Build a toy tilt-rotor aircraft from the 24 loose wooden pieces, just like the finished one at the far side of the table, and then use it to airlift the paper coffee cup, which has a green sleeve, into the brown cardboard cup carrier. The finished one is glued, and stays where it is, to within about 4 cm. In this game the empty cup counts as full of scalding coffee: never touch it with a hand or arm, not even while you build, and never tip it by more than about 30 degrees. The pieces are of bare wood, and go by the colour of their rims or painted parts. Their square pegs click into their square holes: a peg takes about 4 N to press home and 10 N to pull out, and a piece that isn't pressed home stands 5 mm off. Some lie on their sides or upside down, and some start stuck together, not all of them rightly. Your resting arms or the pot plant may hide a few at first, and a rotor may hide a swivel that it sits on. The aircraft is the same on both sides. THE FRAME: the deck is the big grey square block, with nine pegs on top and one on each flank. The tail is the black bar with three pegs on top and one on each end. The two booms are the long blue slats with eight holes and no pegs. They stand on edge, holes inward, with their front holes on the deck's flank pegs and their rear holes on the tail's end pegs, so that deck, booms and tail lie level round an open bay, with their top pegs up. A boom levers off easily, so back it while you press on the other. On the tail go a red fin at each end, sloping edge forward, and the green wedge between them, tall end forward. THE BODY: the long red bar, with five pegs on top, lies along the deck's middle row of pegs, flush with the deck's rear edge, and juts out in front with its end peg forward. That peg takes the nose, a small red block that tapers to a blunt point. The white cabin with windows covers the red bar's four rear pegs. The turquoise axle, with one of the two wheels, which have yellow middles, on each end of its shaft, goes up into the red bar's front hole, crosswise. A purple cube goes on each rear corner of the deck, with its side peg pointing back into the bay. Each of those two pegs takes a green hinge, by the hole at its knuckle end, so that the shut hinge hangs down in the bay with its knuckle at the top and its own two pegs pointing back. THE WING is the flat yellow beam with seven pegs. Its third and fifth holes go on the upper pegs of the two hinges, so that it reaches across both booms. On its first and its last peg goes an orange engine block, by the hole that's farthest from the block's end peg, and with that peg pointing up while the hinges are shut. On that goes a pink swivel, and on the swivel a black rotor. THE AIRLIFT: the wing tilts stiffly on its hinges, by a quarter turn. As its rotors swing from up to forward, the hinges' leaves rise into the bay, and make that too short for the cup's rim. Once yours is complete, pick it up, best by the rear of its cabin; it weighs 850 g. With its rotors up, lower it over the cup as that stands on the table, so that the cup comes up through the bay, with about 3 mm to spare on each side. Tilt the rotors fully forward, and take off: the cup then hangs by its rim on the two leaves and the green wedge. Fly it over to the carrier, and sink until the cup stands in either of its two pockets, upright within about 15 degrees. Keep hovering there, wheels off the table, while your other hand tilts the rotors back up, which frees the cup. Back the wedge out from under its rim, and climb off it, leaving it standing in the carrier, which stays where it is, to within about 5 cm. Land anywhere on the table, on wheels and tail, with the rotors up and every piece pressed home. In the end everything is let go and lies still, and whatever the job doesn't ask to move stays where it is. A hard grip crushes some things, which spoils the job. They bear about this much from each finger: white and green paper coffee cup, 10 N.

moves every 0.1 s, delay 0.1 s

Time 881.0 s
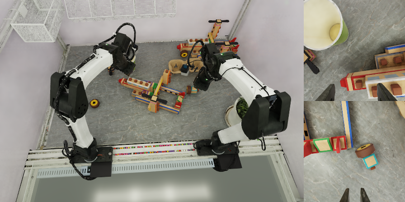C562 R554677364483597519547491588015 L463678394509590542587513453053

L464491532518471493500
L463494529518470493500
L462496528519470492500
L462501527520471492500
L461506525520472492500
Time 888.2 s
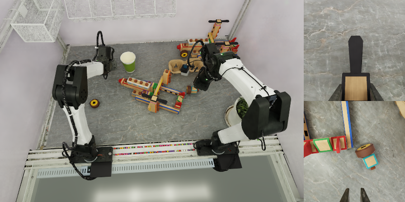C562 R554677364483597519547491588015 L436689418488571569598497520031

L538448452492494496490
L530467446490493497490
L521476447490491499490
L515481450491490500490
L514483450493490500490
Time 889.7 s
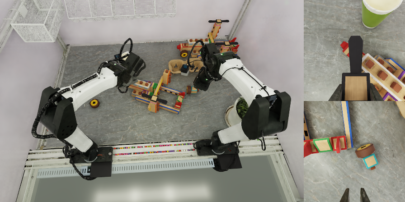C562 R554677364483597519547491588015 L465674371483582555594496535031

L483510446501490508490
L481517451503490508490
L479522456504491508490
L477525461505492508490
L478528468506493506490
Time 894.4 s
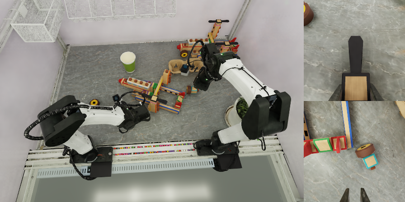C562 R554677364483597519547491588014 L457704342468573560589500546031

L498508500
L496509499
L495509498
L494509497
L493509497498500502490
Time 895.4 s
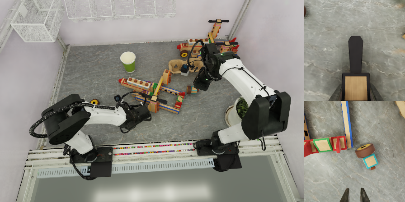C562 R554677364483597519547491588014 L458706343469573561589499546031

L492506496498500502490
L493506496498500502490
L494505497
L497503498
L498502499
hold
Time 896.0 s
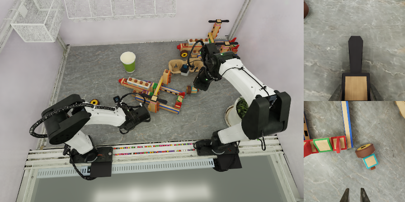C562 R554677364483597519547491588014 L457707342468573560589500546031

hold
hold
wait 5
L500500499499500500515
L500500500500500500515
L500500500500500500514
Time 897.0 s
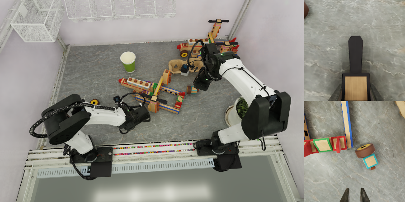C562 R554677364483597519547491588014 L457708342468574560589501546044

L501498501
L503497501
L502497501
L502497502
L502497502
L502497501
L502497501
L502497502
L502497502
L502497502
L502497502
L500498501
hold
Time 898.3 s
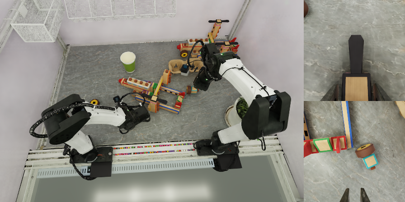C562 R554677364483597519547491588014 L457707342469574560589501546045

hold
hold
hold
hold
hold
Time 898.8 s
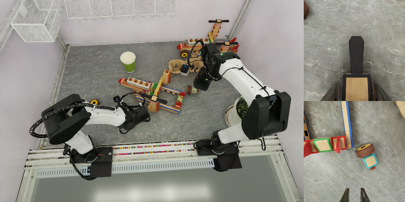C562 R554677364483597519547491588014 L457707342468573560589501546045

R502490498 L504492493
R503481496 L509485486499501499500
R491474502499502500510 L513474479
R479471509499505500510 L511467475498499500500
R477478510498506500505 L504472477497498501500
R471489509495508499521 L491479490491496504500
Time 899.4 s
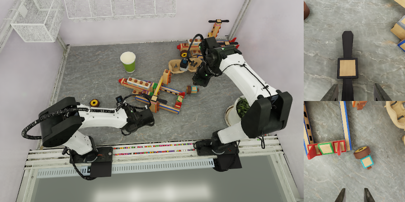C562 R547669367482596520548491587029 L464696337471573562590498544045

R471494509494511499521 L479485503485494506500
R465493513495512499511 L477486512481494506500
R462493512496513499511 L477487516479498504500
R461494510496514498511 L478489514478502502500
R461495508497514498506 L479490514477505500500
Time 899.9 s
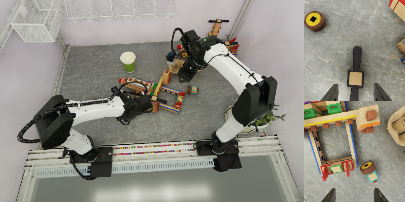C562 R533667371483597516555495583054 L455690344463580547584507554045

R461497506497514498500 L480488515479507497500
R461498503498514498500 L480487516480509495500
R461499502498514498500 L480486515482509494500
R460501499498514499500 L480483515484511493500
R461502498499513499500 L480482515487512491500
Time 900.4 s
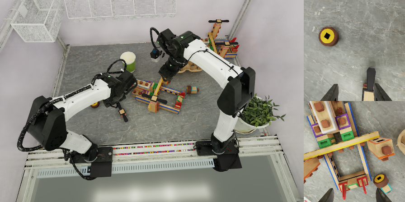C562 R512666371486598515565498576055 L442682353467589530584514552045

R461503496499513498500 L478481515488512490500
R474502498500511498500 L488487509492511491500
R475503496500510498500 L489486508494512491500
R474504494500510498500 L486484508496513491500
R466504493501511499500 L479477513498512490500
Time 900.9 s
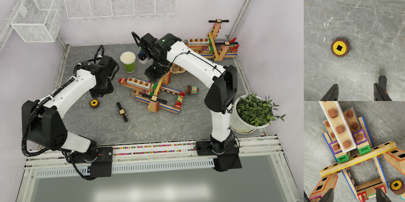C562 R499667368488598516572498569055 L430677357474594523588513546045

R471505493501508499500 L484479513500510491500
R473507490500509499500 L486479510501512492500
R473507490501510499500 L484479508501513492500
R467507489502510499500 L478475510503513491500
R473507490502508499500 L483477510504511492500
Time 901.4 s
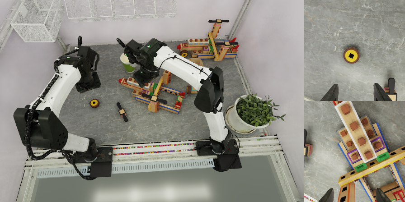C562 R486670362488598516577499564055 L418669360481595524590508542045

R475509488501508499500 L485477508506513493500
R476510488502510499500 L484476506507514494500
R470511486502510500500 L477471507508513494500
R475510488502508499500 L483474508508511495500
R475512485502508499500 L486475508509512497500
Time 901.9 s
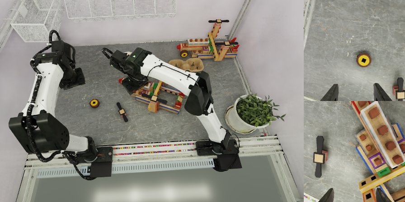C562 R475674355489598516581500559055 L406661359485594529593504536045

R476513484502509499500 L487476505509513497500
R472515481503510500500 L481472504510512498500
R470520477503509500500 L488475506510511498500
R471524476503509501500 L499483508509510498500
R471525479504510502500 L508490509507509498500
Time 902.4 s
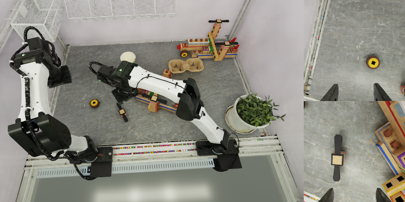C562 R465681344490598517585499553055 L399656358487593533595503531045

R477529487504509502500 L507492509506507497500
R485534494504507501500 L506492509506506497500
R492535499503506500500 L506492510507505498500
R494531502504505500500 L504492509506504498500
R493518503504504501500 L502492509506502499500
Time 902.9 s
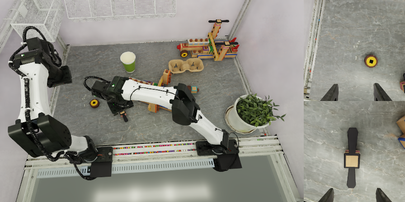C562 R461691340491598518588500548055 L401655358490593535596501526045

R493516504504503501500 L500494507505501500500
R495515505504502501500 L499496506503500500500
R498518505503502499500 L499498503
R499518505503501499500
R498515506503501499500
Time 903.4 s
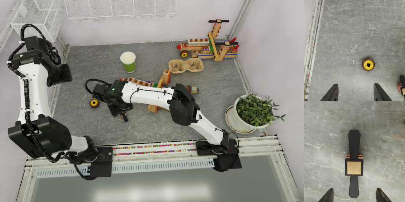C562 R459694340489598519588501547055 L401653360491591539597499525045

R499516506503501499500
R499516506503501499500
R501516506503501498500
R501513506503501498500
R501510506503501498500
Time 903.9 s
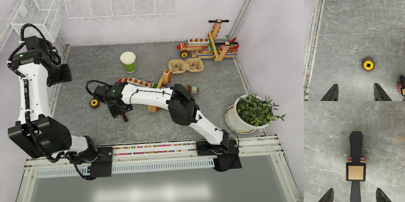C562 R459697340488597519588502547055 L401653360491591540597499525045

R502510505503501498500
R503510505502501497500
R503510505502501497500
R502507504502501498500
R501504503
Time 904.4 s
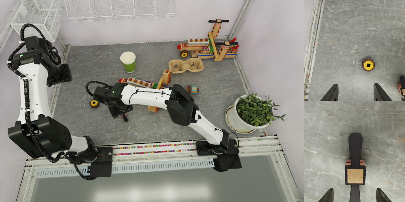C562 R459700341490597521589499546055 L401653360491591540597499525045

R500500502
hold
hold
hold
hold
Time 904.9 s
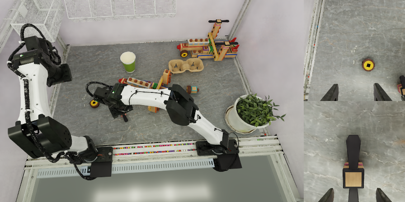C562 R459700341490597522589499546055 L401653360491591540597499525045

R498505499501500500500
R496510499503499500500
R496514502
R497515502
R496512501
R497510501
R497509501
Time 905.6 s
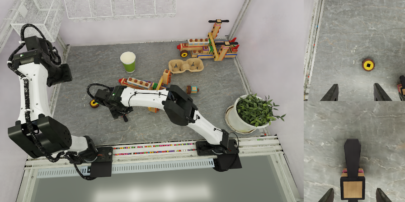C562 R458704343490596524589498546055 L401654360491591539597499525045

R498510501
R498509501
R499509502
R499509502
R499506501
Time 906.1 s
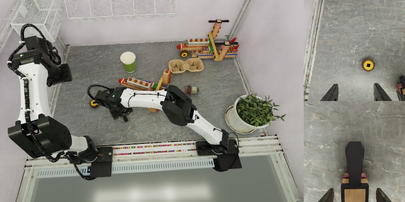C562 R458707343489596524589498546055 L401654360491591539597499525045

R499505500
R500503500
R500503500
R500503500
R500503500
R501502500
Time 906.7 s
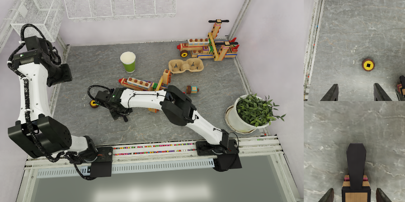C562 R457708343489596524589498546055 L401654360491591539597499525045

hold
hold
hold
R500500500500500500460
R500500500500501500460
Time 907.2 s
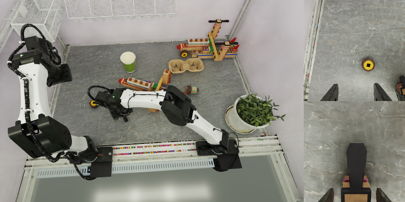C562 R458708343490596524588498547033 L401654360491592539597499525045

R500500500500501500464
R500500500500501500470
R500500500500501500470
R500500500500501500470
R500490501
R500480501
R500463508500498500490
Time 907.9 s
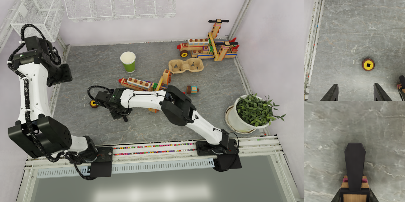C562 R458706343490597524588497547030 L401654360491592539597499525045

R498449515500497501490
R502443523500494501490
R511445529499492500490
R527455533497489497490
R536461534495486496490
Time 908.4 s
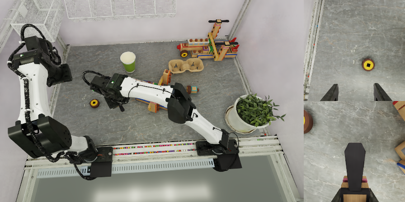C562 R457687353484595527586500550030 L401654360491592539597499525045

R540471529494484495490
R537473525495483497490
R534473520495483499490
R531470517496482501490
R532466517497482503490
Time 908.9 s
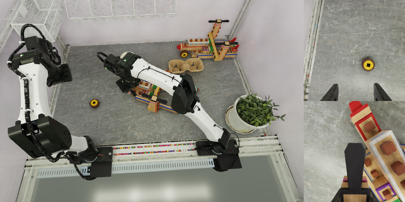C562 R472685368491598518578496562030 L401654360491592539597499525045

R534463518498483504490
R523464509499487505490
R525468507499486505490
R530473509499485503490
R537474513499484504490
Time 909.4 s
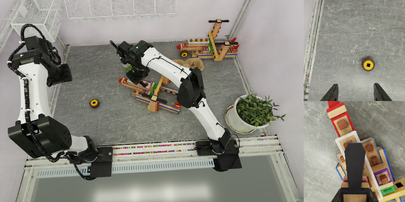C562 R484681377490599512567498574030 L401654360491592539597499525045

R528473511500489505490
R528473508500488506490
R527472506500486507490
R532472505500483507490
R521472504501486508490
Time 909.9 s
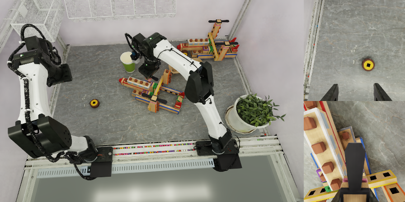C562 R499680384489599508559500581030 L401654360491592539597499525045

R525470505502487508490
R526469504502485509490
R529469502502484509490
R522470500502487509490
R520470500503488508490
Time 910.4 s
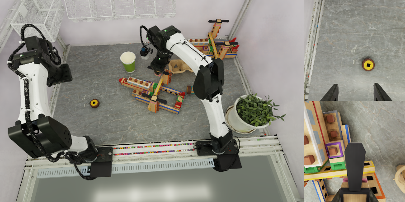C562 R511676389485599506549502587030 L401654360491592539597499525045

R515472497503488508490
R513474495502489507490
R513474493502491507490
R515474494502493506490
R513475493501494505490
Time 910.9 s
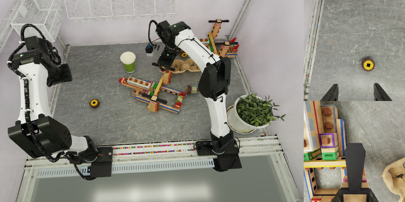C562 R514674391480598506540503591030 L401654360491592539597499525045

R511480492501496504490
R508485491501497503490
R503488491502497504490
R502490492501497504490
R502491492501497504490
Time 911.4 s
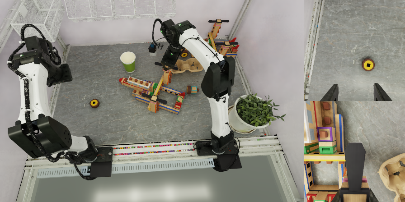C562 R517674391479598507538502593030 L401654360491592539597499525045

R502491492500498503490
R502491492499498503490
R502491492499499503490
R502491492499499503490
R502491492499499503490
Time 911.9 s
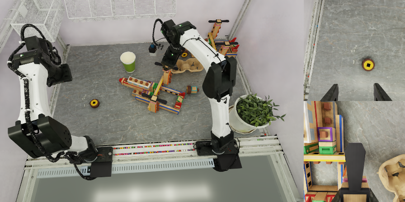C562 R517674391478597507537501593030 L401654360491592539597499525045

R501491493
R500492494
R499492495
R498492498
R498493500
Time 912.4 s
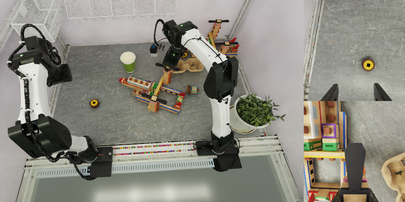C562 R518672389477597505537504593030 L401654360491592539597499525045

R498496502
R498499502
R498500503
R498499503
R499499503
R499500503
R499499503
R499500503
R499499502
R499500502
hold
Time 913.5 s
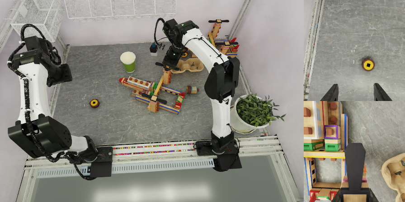C562 R518671389476597506536503593030 L401654360491592539597499525045

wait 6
R503501500501501501490
R505501499502503502490
R505504499502503502490
R505504497
R502503499
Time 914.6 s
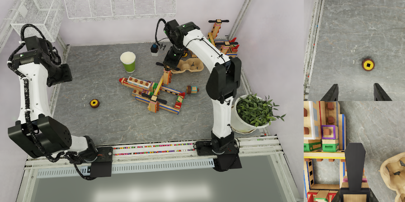C562 R519672390475596508537502593030 L401654360491592539597499525045

R501503498
R501502497
R502501496
R502501495
R502501495
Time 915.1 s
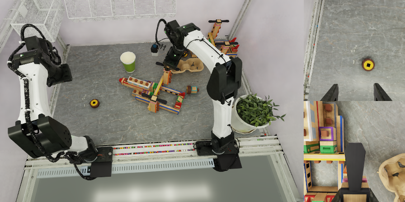C562 R519673390475596510538501593030 L401654360491592539597499525045

R502501495
R502499496
R501499498
hold
hold
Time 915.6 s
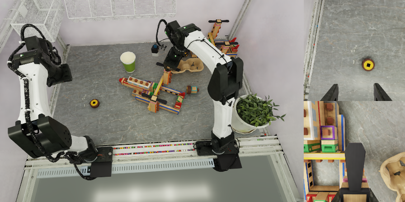C562 R519673389474596509539501592030 L401654360491592539597499525045

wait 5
R501502499
R501502499
R501502500
R500501501
R500501501500500499490
R500502500
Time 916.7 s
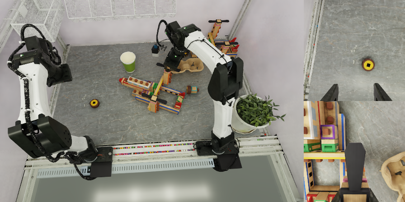C562 R519674389474596509539502592030 L401654360491592539597499525045

R500502500
R500503500
R500504500499500499490
R500504500
R500505500
R501505500
R500505500
R500505500
R501505500
R501505500
R501505500
R501504500
R501504499
R501504499
R501504499
R501503499
R501503499
R501503499
R501503499
R501503500
R501503499
R501502499
hold
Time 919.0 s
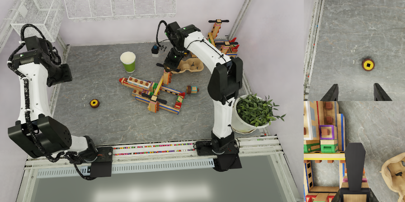C562 R519674389474596508539502592031 L401654360491592539597499525045

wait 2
R500503499
R498505499
R498510499
R498512500499499499490
R499515500
R500512500
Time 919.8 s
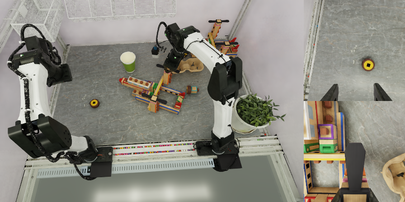C562 R519676390475596509539502592031 L401654360491592539597499525045

R499513498
R499516497497499499490
R499519496496499498490
R499521496495499498490
R500523496494500498490
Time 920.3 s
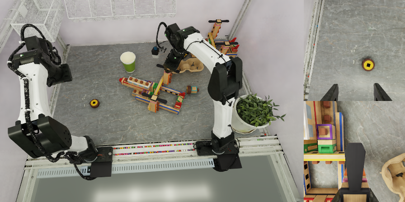C562 R519676389475596509539502592031 L401654360491592539597499525045

R500523496495500498490
R500523496495499498490
R499523496495499498490
R500523496495499498490
R499522496495499498490
R499523496494499498490
R499523496494499498490
R499522496495499498490
R499522496495499498490
R499523495494499498490
R499523496494500498490
R499522496495500498490
R498516496496499499490
R498509497497499499490
R499505498497500500490
R501501500
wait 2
R499502499
R499502499
R499502499
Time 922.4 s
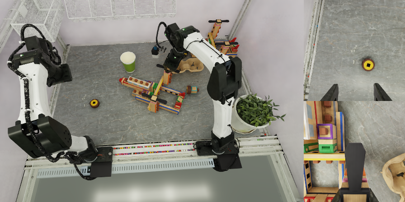C562 R519676389475597508539503592031 L401654360491592539597499525045

hold
hold
hold
R499501500500500501515
R499501500500500501515
R499502499500500501514
